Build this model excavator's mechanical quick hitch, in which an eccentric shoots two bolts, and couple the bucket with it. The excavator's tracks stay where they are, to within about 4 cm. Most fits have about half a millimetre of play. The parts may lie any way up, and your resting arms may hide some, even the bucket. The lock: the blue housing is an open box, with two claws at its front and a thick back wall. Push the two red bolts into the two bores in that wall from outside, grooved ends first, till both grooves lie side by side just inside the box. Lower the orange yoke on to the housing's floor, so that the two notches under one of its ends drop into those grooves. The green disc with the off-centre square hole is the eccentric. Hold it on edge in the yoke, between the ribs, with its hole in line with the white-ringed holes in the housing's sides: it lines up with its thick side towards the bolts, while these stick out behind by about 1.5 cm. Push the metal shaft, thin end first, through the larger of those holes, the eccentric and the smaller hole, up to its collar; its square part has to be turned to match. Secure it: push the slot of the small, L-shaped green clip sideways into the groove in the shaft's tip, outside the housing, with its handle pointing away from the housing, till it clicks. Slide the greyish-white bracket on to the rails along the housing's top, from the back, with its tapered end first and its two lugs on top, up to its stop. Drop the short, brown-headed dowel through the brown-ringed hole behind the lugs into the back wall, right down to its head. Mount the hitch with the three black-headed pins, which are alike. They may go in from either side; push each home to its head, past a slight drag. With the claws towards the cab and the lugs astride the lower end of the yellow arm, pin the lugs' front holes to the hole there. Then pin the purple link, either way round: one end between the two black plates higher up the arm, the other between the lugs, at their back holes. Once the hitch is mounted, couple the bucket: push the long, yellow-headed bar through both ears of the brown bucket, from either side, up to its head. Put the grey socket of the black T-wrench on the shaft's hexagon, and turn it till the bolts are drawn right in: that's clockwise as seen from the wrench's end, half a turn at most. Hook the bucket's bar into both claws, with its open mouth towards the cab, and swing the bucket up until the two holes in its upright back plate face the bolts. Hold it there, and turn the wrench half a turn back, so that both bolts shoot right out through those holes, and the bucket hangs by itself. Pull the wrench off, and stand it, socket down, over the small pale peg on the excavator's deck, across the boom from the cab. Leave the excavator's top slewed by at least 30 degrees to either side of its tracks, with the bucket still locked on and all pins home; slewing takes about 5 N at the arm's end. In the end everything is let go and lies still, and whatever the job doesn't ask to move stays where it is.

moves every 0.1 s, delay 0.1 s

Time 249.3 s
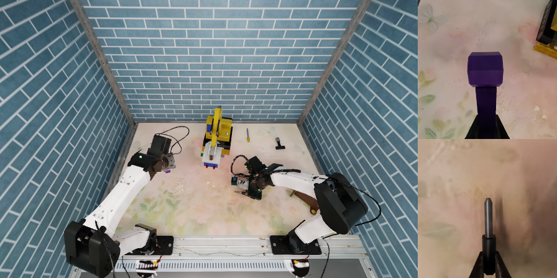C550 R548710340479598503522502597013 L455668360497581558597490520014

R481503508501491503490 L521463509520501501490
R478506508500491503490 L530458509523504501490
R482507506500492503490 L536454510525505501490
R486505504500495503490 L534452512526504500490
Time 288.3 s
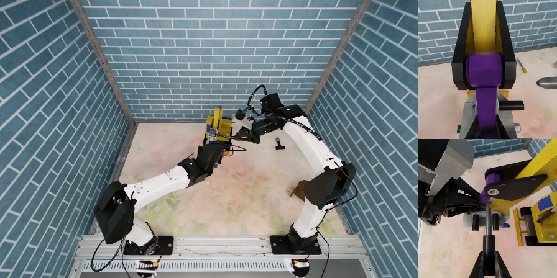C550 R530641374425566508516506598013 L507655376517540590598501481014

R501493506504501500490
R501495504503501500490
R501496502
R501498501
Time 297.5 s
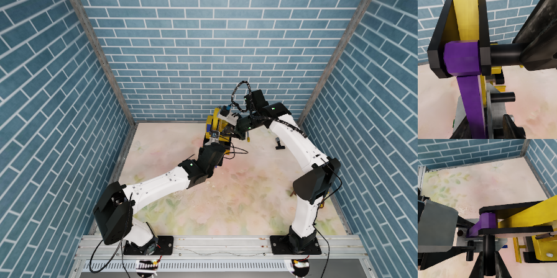C550 R515640378426566511518503598013 L509656373520543588597502477036

R507500501499501500524 L485487479
R507500500499501500524 L479484473500498501500
R506500498498500500519 L468485478499498502500
R508500493496499500500 L460488486498497503500
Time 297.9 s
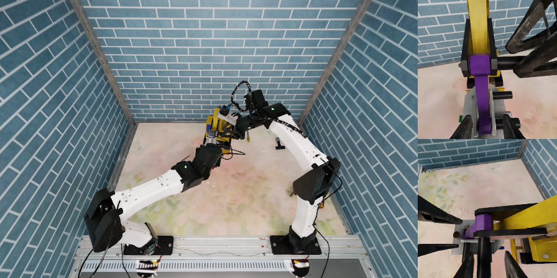C550 R515640380425565514518500598036 L505649368522539589597500477036

R509500491495498500500 L461495492497497504500
R515500489495498500500 L465500497496497504500
R522500487496498500500 L471503499496498505500
R533499487496500500500 L481508499496499505500
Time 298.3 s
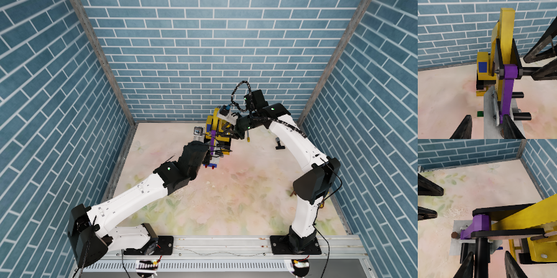C550 R516641380426565514519500598036 L494641366520537591598497480036

R540493486498502501500 L490511498496500505500
R545487485501509502500 L496512498497501504500
R548488485503515503500 L497512498497500504500
R546492480503520503500 L496511499497500504500
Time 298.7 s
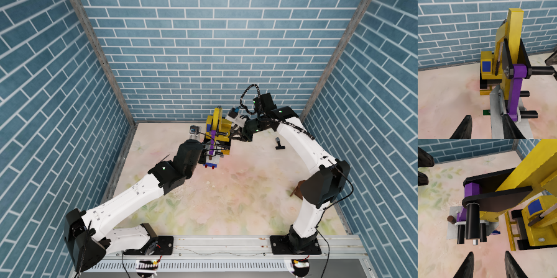C550 R526644379428567519525501597036 L492641366520538590598498479036

R542492479503524503500 L496509499498499503500
R541496479502527503492 L496508499498499503500
R541498479501528502492 L497506500
R539502478500529502495 L498503500
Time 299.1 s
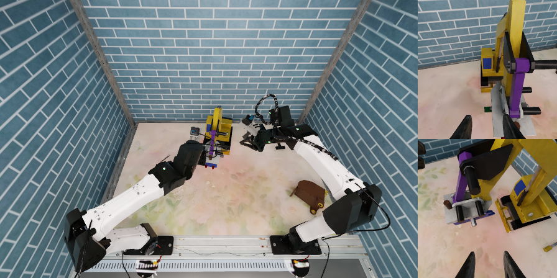C550 R539645372434565537547497588031 L491643366519540590598500479036

R537504477500530502500
R536507476500530502500
R535508476500531502500
R531509476501530502500
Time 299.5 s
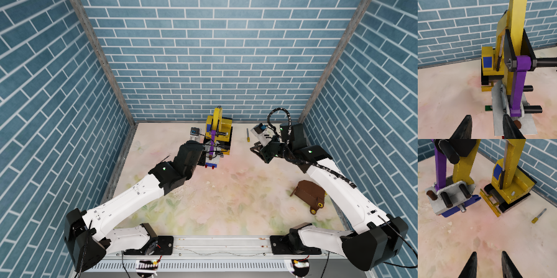C550 R550648365447563557570495571029 L491643366519541589598501479036

R531510476501531501500
R532512476501531501500
R533514476501532501500
R535516476501533501500
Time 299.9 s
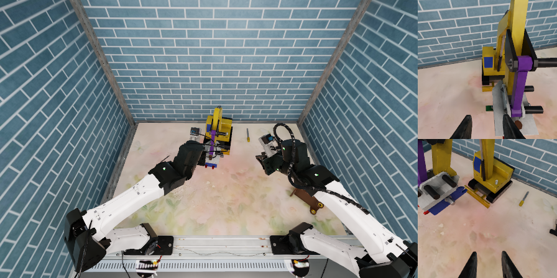C550 R556651357463560571586494550029 L491643366518541590598501480036

R535518476501534501500
R536520476501534501500
R538523476501534501500
R540526476501534500500
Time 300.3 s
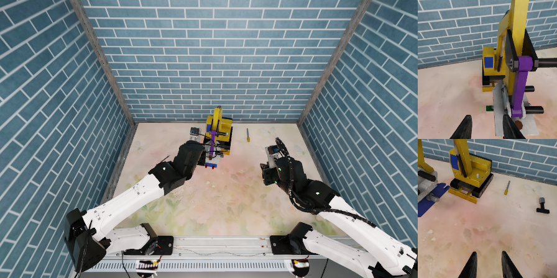C550 R561656350481556581597496525029 L491643366518541590598501480036

R541527477501534500500
R542528479501533499500
R544529481502532499500
R545530483502531498500
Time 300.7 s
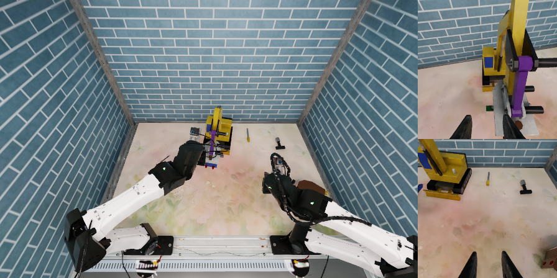C550 R567664344501554584600500498029 L491643366518541590598501480036

R544531484502530498500
R545532487502529497500
R547532489502528497500
R548531492502527496500
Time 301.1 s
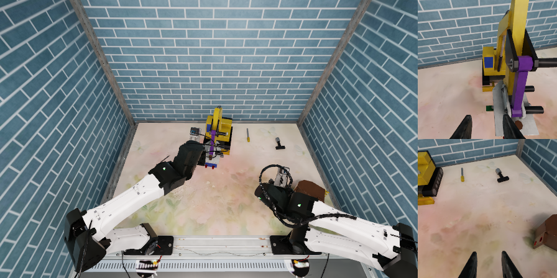C550 R575675340522553582596502472029 L491643366518541590598501480036

R548530494502525496500
R539519495501519496500
R537517496501517496500
R537516498501517495500
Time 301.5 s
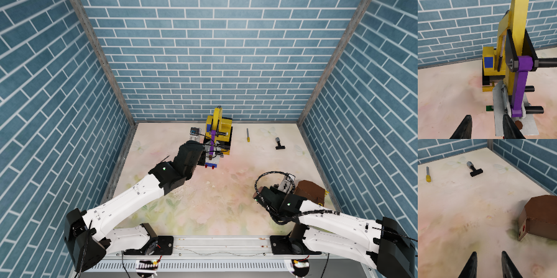C550 R586686339540552575587503452029 L491643366518541590598501480036

R537518497499515494500
R534516496498513493500
R529512496498511493500
R527509496497509493500
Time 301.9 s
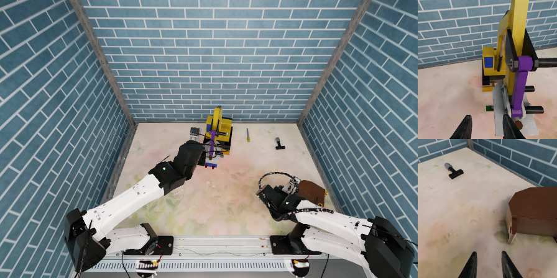C550 R595693340551551569579505438029 L491643366518541590598501480036

R523507495496507493500
R521505495496505493500
R518504495495504492500
R519505493494504492500
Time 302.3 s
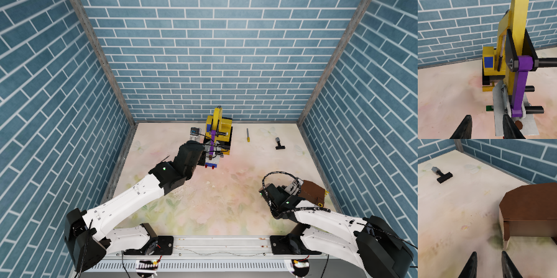C550 R599696340556550566574507433029 L491644366518541590598501480036

R518505493493504492500
R517504492493504492500
R516504492492503492500
R516504490492503492500
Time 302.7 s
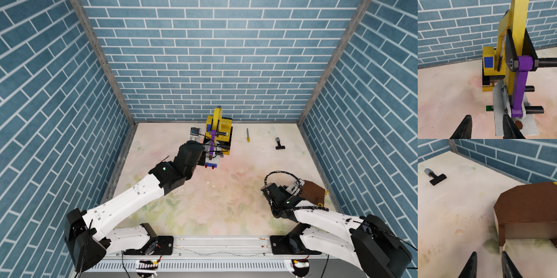C550 R602697340559549564571506430029 L491644366518541590598501480036

R515504490492503492500
R513503490492502493500
R512502491492502493500
R512500491493501493500
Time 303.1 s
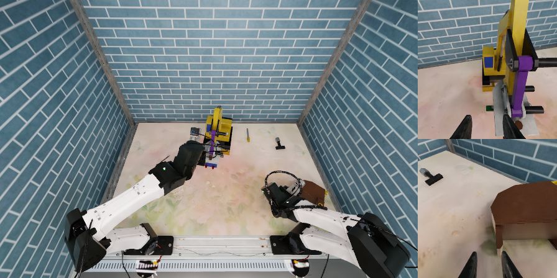C550 R603698340560549563570506429029 L491644366518541590598501480036

R511500490492501493500
R510501490492501493500
R509501491493501493500
R508500492494501494500
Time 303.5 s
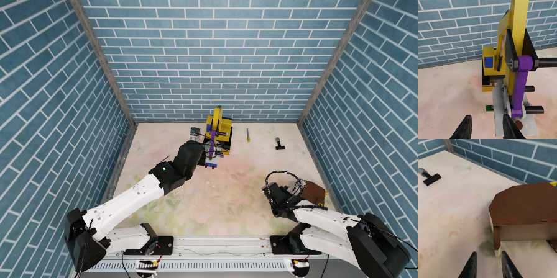C550 R604698340561549562570504428029 L491644366518541590598501480036

R506499494496501496500
R504499496497500497500
hold
R499498501
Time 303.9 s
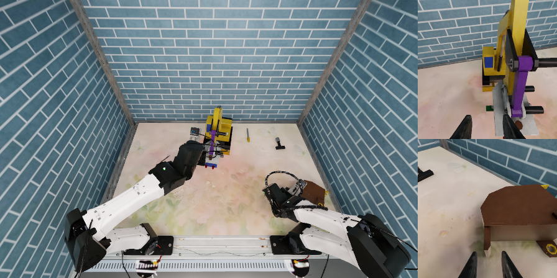C550 R606698338564550559569497428029 L491644366518541590598501480036

R499499502
R499499502
R498499502
R498499502
R499499502
R498499502
hold
R500503506502500501500
R501506510503499501500
